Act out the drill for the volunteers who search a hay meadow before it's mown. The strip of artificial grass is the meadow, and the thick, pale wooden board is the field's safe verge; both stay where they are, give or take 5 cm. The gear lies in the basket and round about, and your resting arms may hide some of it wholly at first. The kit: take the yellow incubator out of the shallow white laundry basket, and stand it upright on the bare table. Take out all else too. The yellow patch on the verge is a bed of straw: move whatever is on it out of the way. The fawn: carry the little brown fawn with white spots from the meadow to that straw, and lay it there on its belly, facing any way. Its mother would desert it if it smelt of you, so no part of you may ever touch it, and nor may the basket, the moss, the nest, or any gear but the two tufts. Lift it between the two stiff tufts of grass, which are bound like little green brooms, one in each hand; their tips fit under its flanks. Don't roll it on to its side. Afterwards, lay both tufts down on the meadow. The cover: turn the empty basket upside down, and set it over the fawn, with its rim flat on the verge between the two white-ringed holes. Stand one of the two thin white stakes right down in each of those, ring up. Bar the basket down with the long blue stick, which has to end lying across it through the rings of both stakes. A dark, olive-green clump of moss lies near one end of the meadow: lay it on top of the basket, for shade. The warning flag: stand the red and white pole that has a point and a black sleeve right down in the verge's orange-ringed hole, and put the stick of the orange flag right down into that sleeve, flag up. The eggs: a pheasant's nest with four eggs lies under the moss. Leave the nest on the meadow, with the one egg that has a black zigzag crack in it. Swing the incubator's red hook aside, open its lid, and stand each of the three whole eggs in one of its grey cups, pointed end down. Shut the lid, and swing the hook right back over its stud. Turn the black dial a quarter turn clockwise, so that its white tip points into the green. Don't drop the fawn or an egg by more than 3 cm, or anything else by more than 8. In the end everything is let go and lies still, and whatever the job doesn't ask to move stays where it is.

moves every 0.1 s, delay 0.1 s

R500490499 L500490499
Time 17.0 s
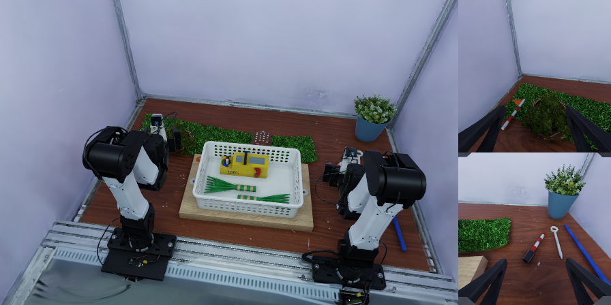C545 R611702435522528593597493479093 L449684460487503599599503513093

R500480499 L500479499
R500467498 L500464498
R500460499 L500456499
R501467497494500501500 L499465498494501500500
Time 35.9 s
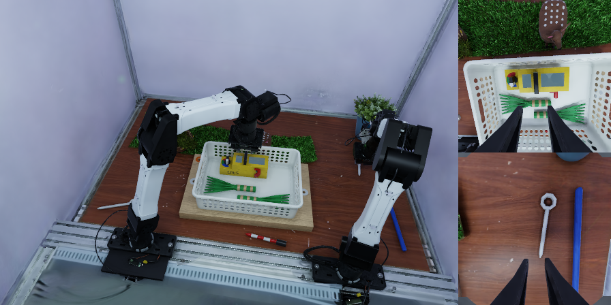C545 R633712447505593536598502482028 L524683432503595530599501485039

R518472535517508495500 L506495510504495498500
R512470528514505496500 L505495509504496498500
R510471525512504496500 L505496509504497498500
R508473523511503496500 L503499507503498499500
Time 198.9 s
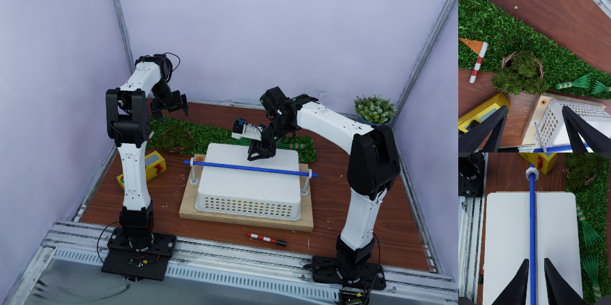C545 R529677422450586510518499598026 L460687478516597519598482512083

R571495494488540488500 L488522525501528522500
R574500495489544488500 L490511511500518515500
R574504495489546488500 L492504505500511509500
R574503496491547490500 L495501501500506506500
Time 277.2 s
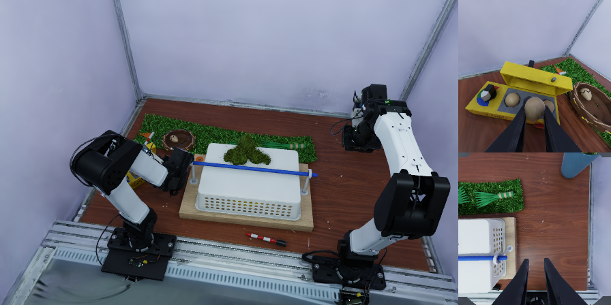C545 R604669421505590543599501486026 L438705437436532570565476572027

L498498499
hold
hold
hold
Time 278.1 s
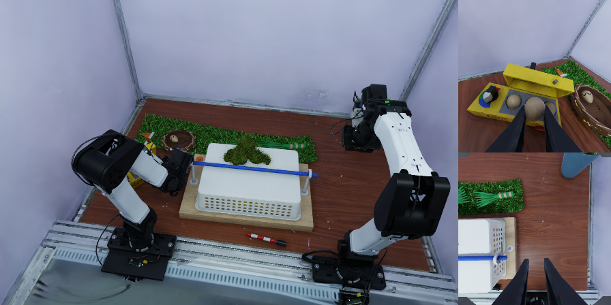C545 R604669421505590543599501486026 L437705437434530569564476573027

L494507510500502499500
L497507512500504498500
L500506513501505497500
L503504512501505497500
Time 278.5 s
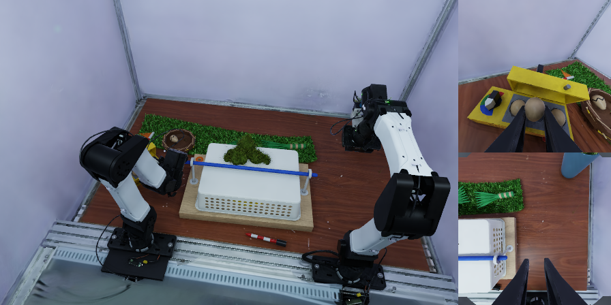C545 R604669421505590543599501486026 L433707438432530567563478574027

L504505512502505497500
L504506511501504497500
L504506509501504497500
L504506509501504497500
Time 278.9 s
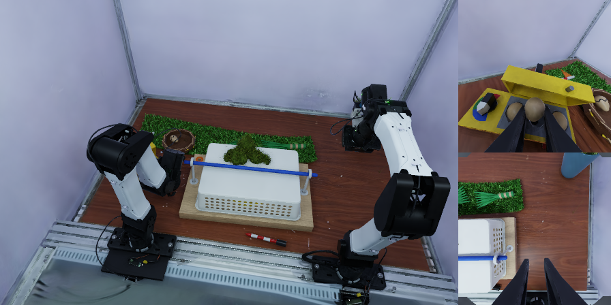C545 R604669421505590543599501486026 L432709439433530567564478574027

L504507508502504497500
L504507507501503497500
L505505506501503497500
L506501506502503496500
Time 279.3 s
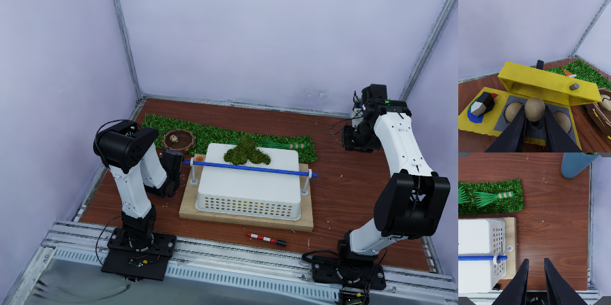C545 R604669421505590543599501486026 L432710440433530568564478573027

L505501506501503497500
L505502505501503497500
L505502505501503497500
L504502504500503497500
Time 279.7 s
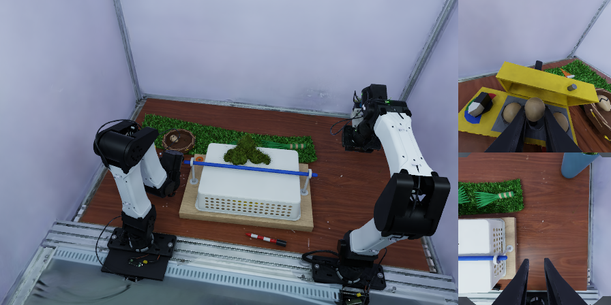C545 R604669421505590543599501486026 L432710441434530569565476572027

L503502503
L502501502
hold
hold
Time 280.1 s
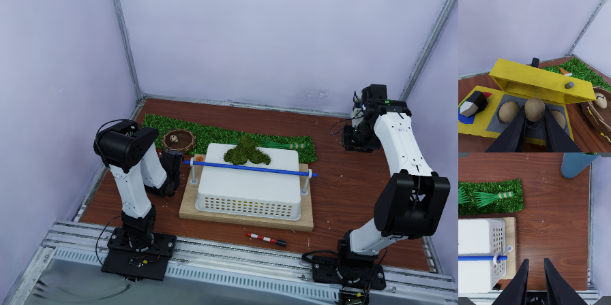C545 R604669421505590543599501486026 L433711441436531570566475571027

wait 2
L500500501
L501500501
L501501501
L501502502
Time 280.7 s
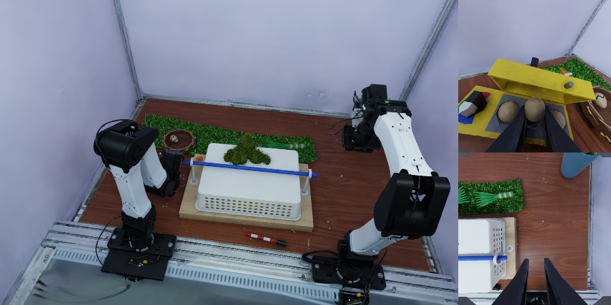C545 R604669421505590543599501486026 L433711442436532570566476571027

L501502501
L501502501
L501502500501500500514
L501502500501499500507
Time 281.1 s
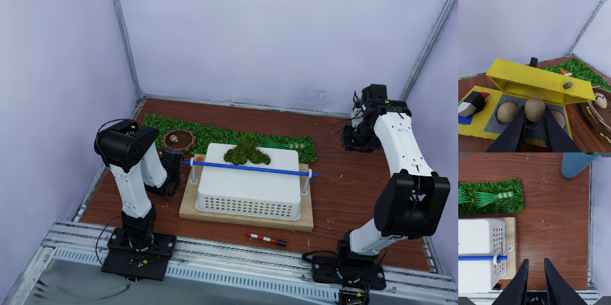C545 R604669421505590543599501486026 L433711442436531570566475571030

L500502500
L499504498
L500503498
L500503498
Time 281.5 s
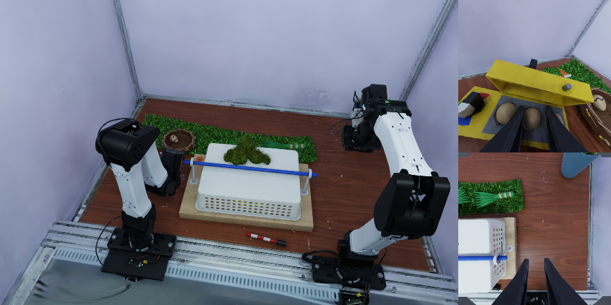C545 R604669421505590543599501486026 L433711442435530570565474572034

L500503498
L504499494
L508495490
L511490485
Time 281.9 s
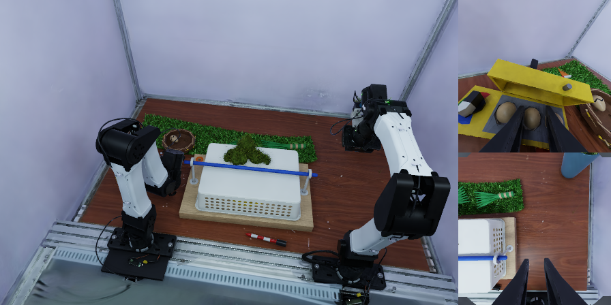C545 R604669421505590543599501486026 L435711441436531570565474571034

L510484482
L507479482498498501500
L503478482497497502500
L495475487491496500494
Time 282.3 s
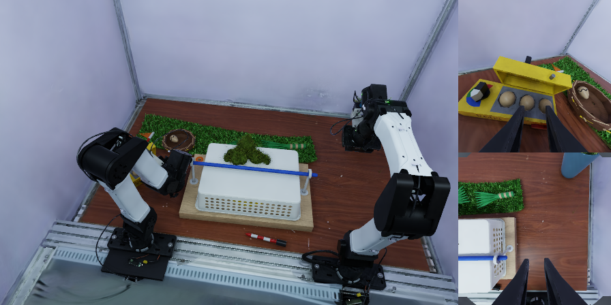C545 R604669421505590543599501486026 L440705438440533572567472569034

L489474491486497498494
L484471499480499494500
L481472502475502491500
L479479506467506487500
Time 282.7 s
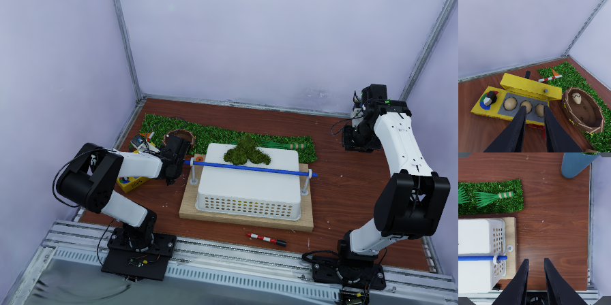C545 R604669421505590543599501486026 L436694439439545565561473575028

L481485508461511483500
L483493510458515479500
L487500509457518476500
L490506507458520473500
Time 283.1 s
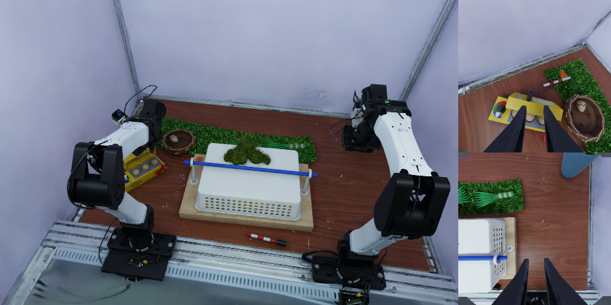C545 R604669421505590543599501486026 L425687446452575546558488581028

L493507506460520471500
L493513505462520469500
L494519504464519468500
L497523498469517471500
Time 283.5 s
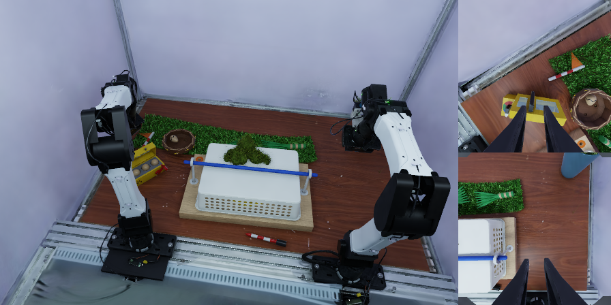C545 R604669421505590543599501486026 L418690453481597517564500576028

L501522495474515475500
L506510490484512483500
L508499490492509489500
L508492490497506494500
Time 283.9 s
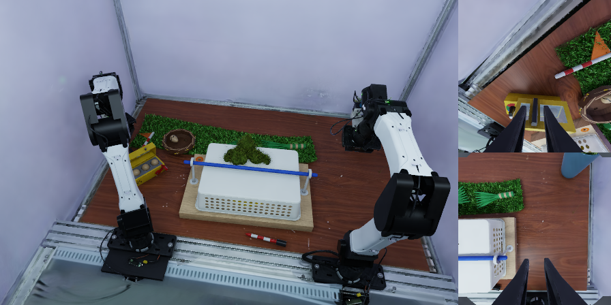C545 R604669421505590543599501486026 L416698454500600496571502571028

L505490494500504497500
L502490497501504498500
L501491499501503499500
L501491499
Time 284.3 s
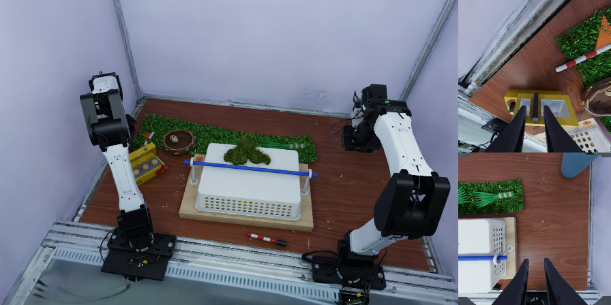C545 R604669421505590543599501486026 L417698452503600494573502568028

L501493500
L500495499
L500496500
L499496501
